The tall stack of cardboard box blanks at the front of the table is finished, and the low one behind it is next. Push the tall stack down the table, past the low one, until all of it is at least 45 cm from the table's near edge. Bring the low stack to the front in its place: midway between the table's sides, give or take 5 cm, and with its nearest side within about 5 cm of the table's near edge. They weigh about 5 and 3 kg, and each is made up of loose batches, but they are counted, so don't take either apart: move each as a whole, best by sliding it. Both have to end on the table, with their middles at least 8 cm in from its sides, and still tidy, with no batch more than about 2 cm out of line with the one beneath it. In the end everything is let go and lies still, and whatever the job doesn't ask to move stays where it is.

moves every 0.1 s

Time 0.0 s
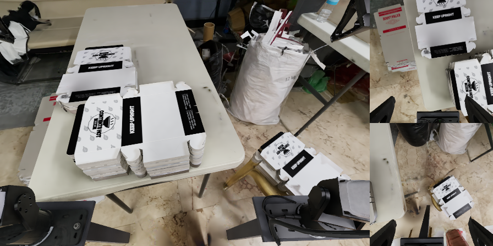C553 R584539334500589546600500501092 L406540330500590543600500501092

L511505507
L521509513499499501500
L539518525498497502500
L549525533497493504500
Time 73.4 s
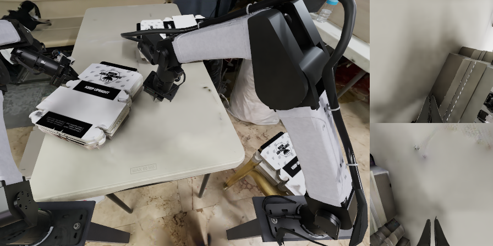C553 R477607359467591524587539471008 L402612383567573516570431520000

R582447513525487491536 L494501503
R582452509524486489528 L495501503
R582459506523485487540 L495501502
R583461506523485486528 L496501501
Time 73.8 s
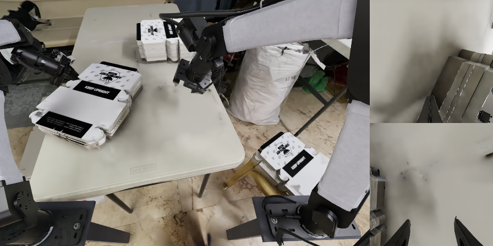C553 R502595361471587540593536489061 L402612384567573517570431519000

R583462505523485484537 L497501500
R583463504522486483525 L498500499
R582464503522486482511
R582466502521486481500
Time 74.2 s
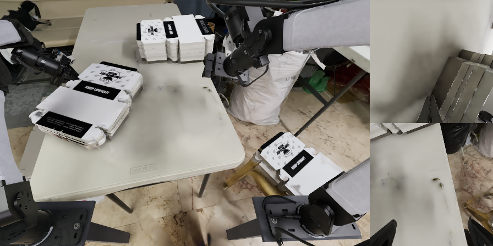C553 R529585362479581555597522505091 L402612384567573517570431519000

R574469501518486482500
R564473500516487483500
R545479499513488486500
R532484497510489489500
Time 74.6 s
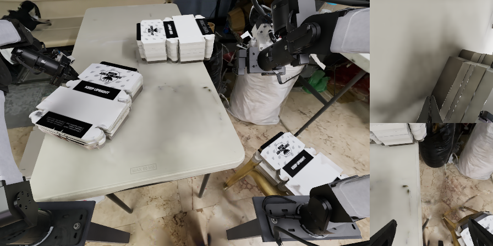C553 R550579363487575565599505514091 L401612384566573517570432519000

R516489497506491494500
R508492497504493497500
R502493498503495500500
R502493498503497501500
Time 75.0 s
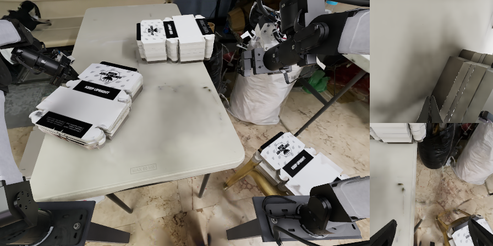C553 R552578363487574566598500519091 L401612384566573517571432519000

R502493498503498501500
R503493498503498501500
R502493499503498501500
R500496499
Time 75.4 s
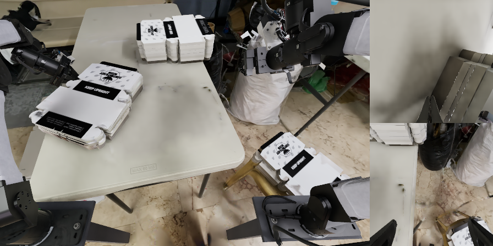C553 R553576363486572568598500521091 L401612384566573517571432519000

hold
hold
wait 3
L502499499
L505499498
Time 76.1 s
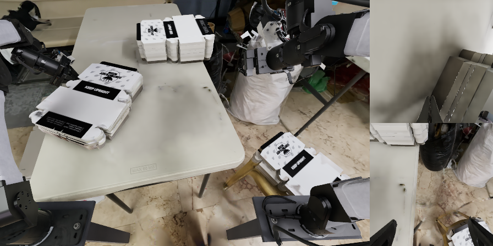C553 R553576363485572568598500521091 L402613383566573516570432519000

L508499496498500498500
L510495496498500497500
L515492496498501496500
L521490495497501494500
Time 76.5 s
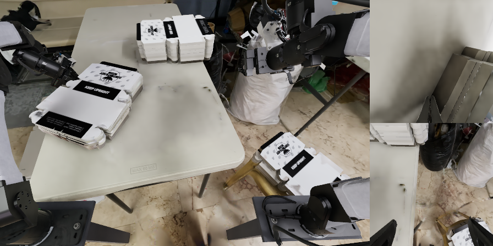C553 R553576363485572568598500521091 L402613382567572515570431520000

L523489495497501493500
L525488494497502492500
L529487492495502491500
L534486490494503490500
L539487492494505491500
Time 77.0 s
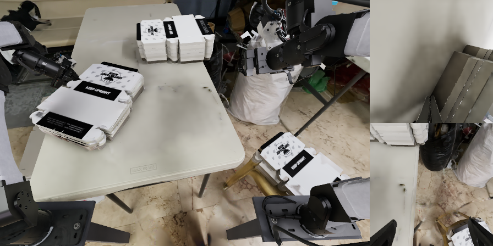C553 R553576363485572568598500521091 L403613381568572512569431523000

L544488494495507492500
L549488497496509493500
L550489499497509493500
L550491500498509493500
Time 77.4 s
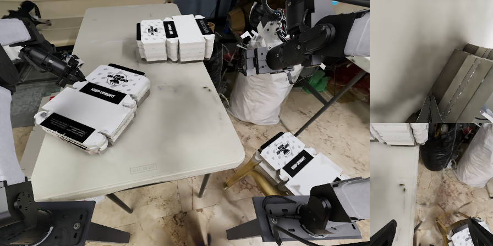C553 R553576363485572568598500521091 L411611379569573504570432522000

L549493500498509493500
L549494499498509492500
L549494498498509492500
L550495496498509492500
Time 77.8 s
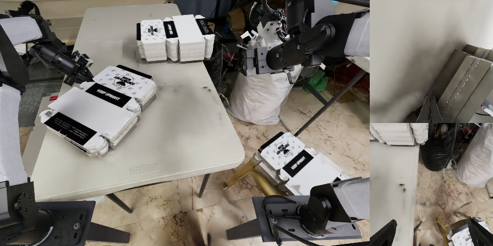C553 R553576363485572568598500521091 L418611378568573498572433517000

L550495495498509492500
L550495494498510492500
L550495493498510492500
L549495492498509492500
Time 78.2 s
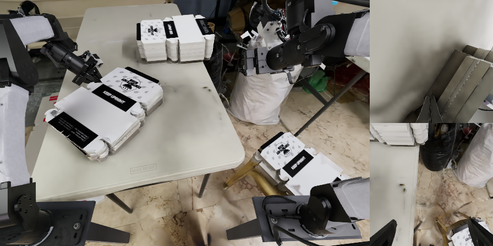C553 R553576363485572568598500521091 L426611377568573491573433511000

L549495490498509492500
L546496489497508492500
L543496488497507492500
L537495489496505492500
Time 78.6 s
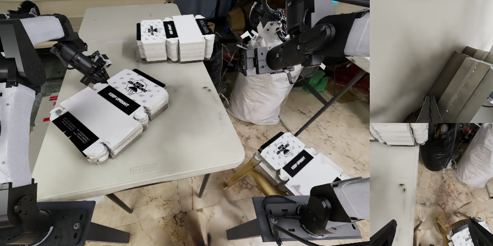C553 R553576363485572568598500521091 L433611376568573487574433506000

L531495490496503492500
L519496498500502495500
L510499504503501497500
L504501508505501499500
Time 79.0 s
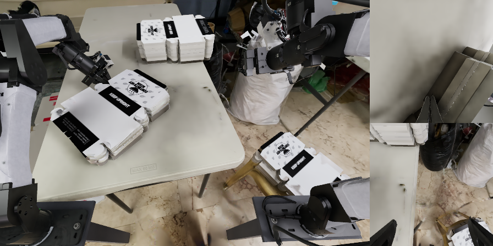C553 R553576363485572568598500521091 L434611376568572487573432505000

L499502510506500501500
L498501509505500501500
L499500504
L500500502
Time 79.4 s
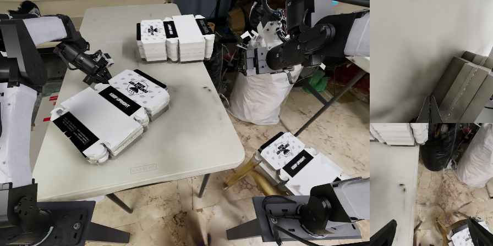C553 R553576363485572568598500521091 L434612378567573489574433502000

L500500502
L499500502
L499500502
hold
hold
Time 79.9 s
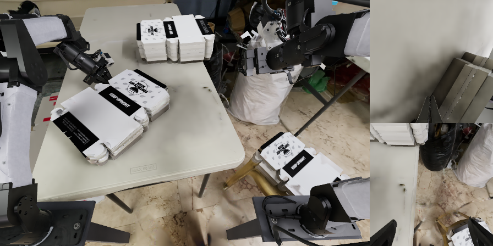C553 R553576363485572568598500521091 L433612378567574490574433502000

hold
hold
L504499496500499499500
L507498493499499498500
L512492489497500496500
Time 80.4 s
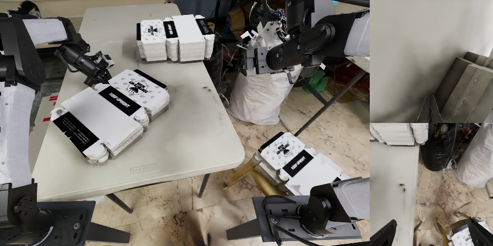C553 R553576363485572568598500521091 L434613377568573490573432502000

L515490489495500496500
L516489490495501496500
L517488491496501496500
L520487489495502495500
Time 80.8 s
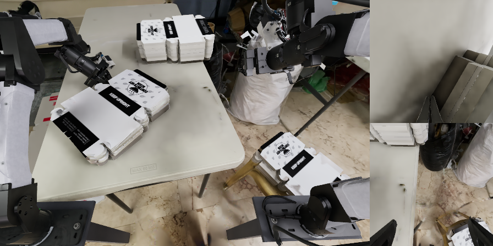C553 R553576363485572568598500521091 L435613377569572489572431503000

L524486486494503494500
L530487484495505495500
L535487484496508495500
L541487481496510495500
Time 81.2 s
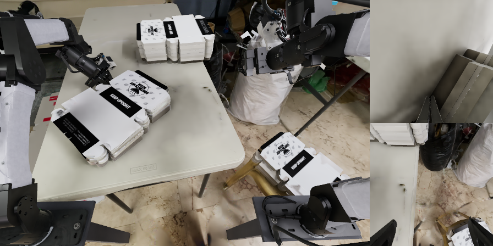C553 R553576363485572568598500521091 L436613375568572486573431503000

L546487480496512495500
L547487479497512494500
L545487480497512494500
L543488481497511494500
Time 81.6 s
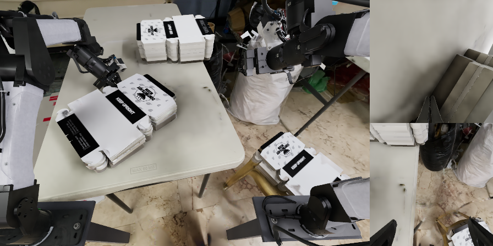C553 R553576363485572568598500521091 L445613371566572478573432495000

L541488480497510494500
L541488480497510494500
L541488478496509494500
L542488476496509494500
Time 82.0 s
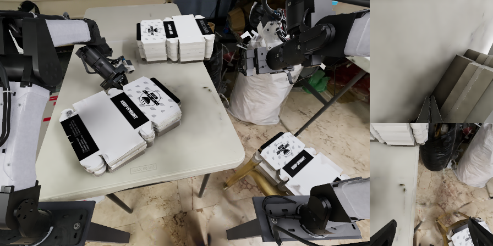C553 R553576363485572568598500521091 L451613368564572472572431490000

L542488475496509495500
L541487474496510495500
L540487474496510495500
L539487473496509496500
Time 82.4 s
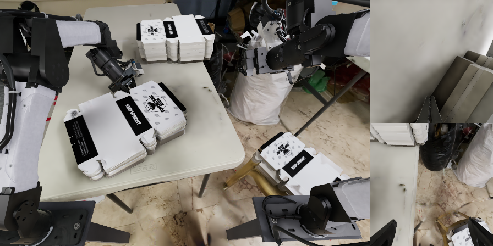C553 R553576363485572568598500521091 L459613363562571466571431484000

L537487472495509496500
L534487473495508496500
L532486474495507496500
L526486479496505496500
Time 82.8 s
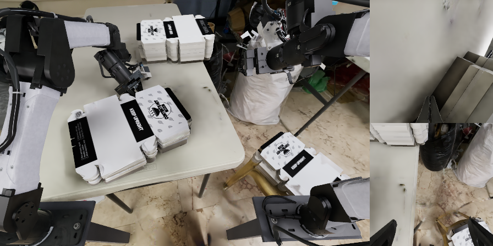C553 R553576363485572568598500521091 L465613359559570460569430481000

L521487483496503497500
L513489494501502497500
L508491502504501498500
L504493508507501499500
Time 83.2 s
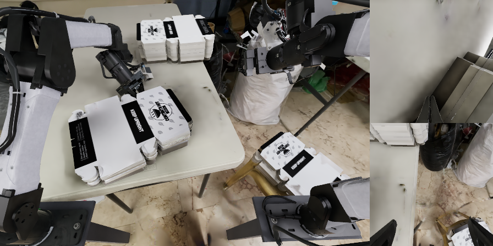C553 R553576363485572568598500521091 L466613358559570460569430480000

L501494512509500500500
L500494510507500500500
L499494504503500501500
L498494501
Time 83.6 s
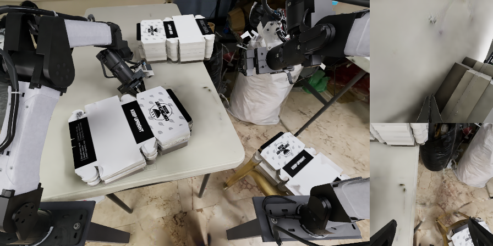C553 R553576363485572568598500521091 L466613361560572464568431476000

L499494501
L499494502
L499494502
L499494502
L499494502
L499495502
L501495502
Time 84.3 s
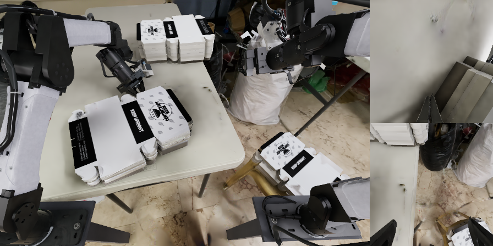C553 R553576363485572568598500521091 L465613361558573465569433475000

L502495502
L502496501
L501497501
L501497501
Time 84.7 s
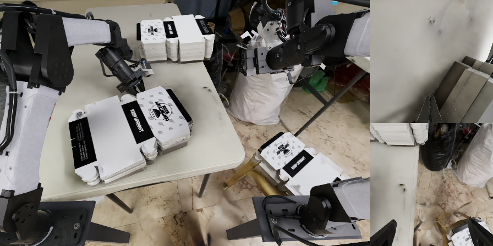C553 R553576363485572568598500521091 L465612361558573465570433475000

L501498501
hold
hold
hold
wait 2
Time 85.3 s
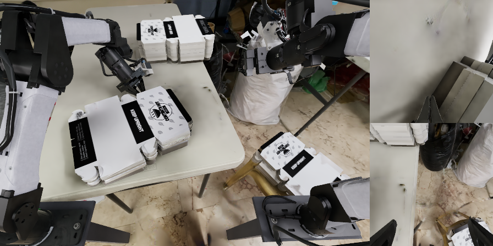C553 R553576363485572568598500521091 L466612361559573466569432475000

hold
hold
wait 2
L494500503
L487499507
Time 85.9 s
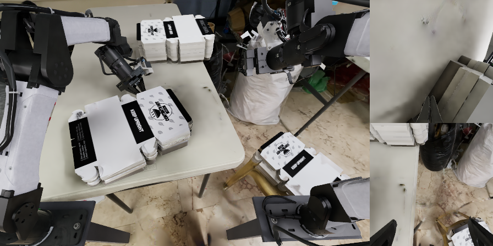C553 R553576363485572568598500521091 L466610362559573466569432475000

L478497506
L468501503
L465502502500498501500
L468497506503496502500
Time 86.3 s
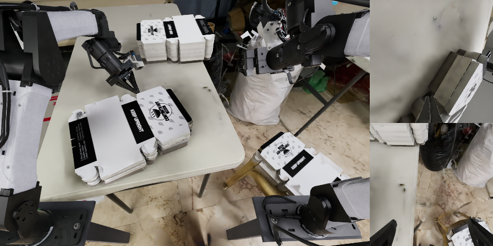C553 R553576363485572568598500521091 L457606364561572468569431477000

L461484506504490504535
L453470505506485504535
L445461503507479504540
L442459500506476504540
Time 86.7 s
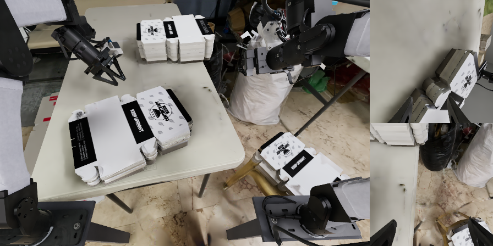C553 R553576363485572568598500521091 L442594367564575486573434483055

L449467495502478503540
L458476494500480502527
L470488494498485501513
L479494493497489500500
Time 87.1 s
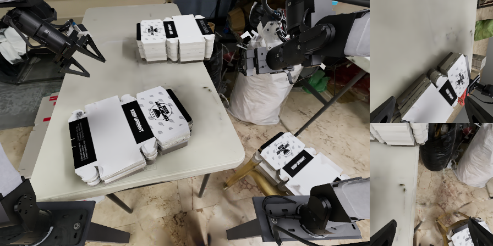C553 R553576363485572568598500521091 L429583367564577504577436495091

L489501494497494500500
L495505495497497500500
L498507496497498500500
L498507496497499500500
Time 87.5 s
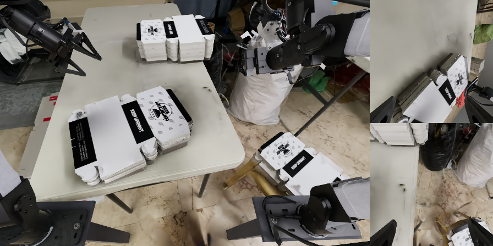C553 R553576363485572568598500521091 L427581366564577505577436498091

L498507496
L498507496
L498507496
L498505498
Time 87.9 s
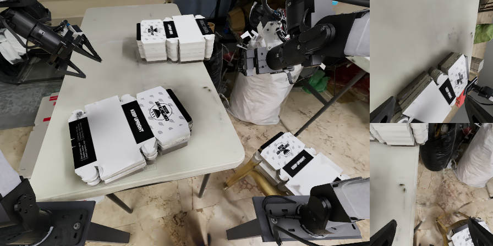C553 R553576363485572568598500521091 L427583365564576504576436500091

L499503500
L499502500
L500502500
hold
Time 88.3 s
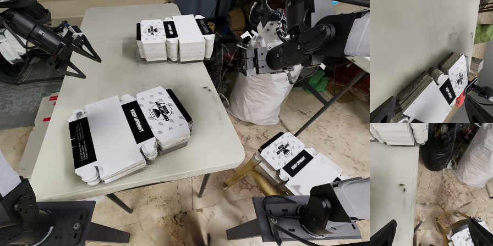C553 R553576363485572568598500521091 L427583365564576504576436500091

hold
hold
hold
hold
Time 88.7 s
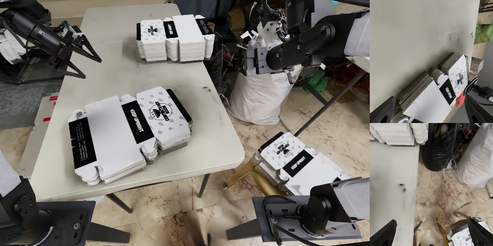C553 R553576363485572568598500521091 L427583365564576504576436500091

hold
hold
hold
hold
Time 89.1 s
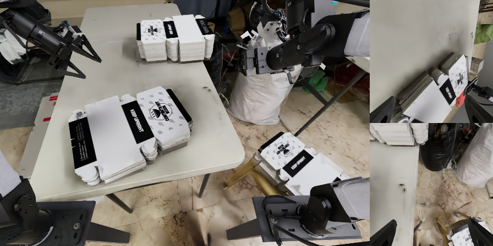C553 R553576363485572568598500521091 L427583365564576504577436500091

hold
hold
hold
hold
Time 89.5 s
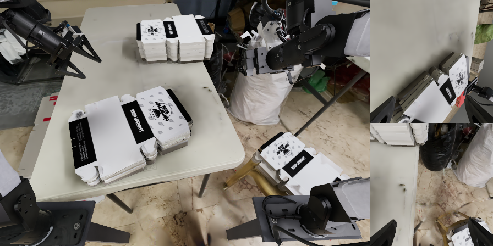C553 R553576363485572568598500521091 L426583365564577504577436500091

done
